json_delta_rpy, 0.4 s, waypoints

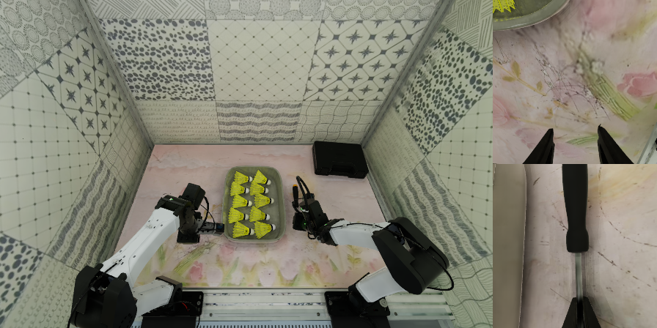R 305 -158 15, 58 18 -79, -3 -97 -24, 6. L 200 248 108, 11 0 -99, -99 1 -11, 41. Camera -106 62 878, 63 0 -77, 0 -100 0

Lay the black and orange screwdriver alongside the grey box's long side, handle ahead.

{"right": {"position": {"x": 0.1, "y": 13.5, "z": 10.8}, "rotation": {"roll": 1.3, "pitch": -1.0, "yaw": 1.4}, "grip": 0.00}, "left": {"position": {"x": -0.1, "y": 0.0, "z": -0.1}, "rotation": {"roll": 0.0, "pitch": 0.0, "yaw": 0.1}}}
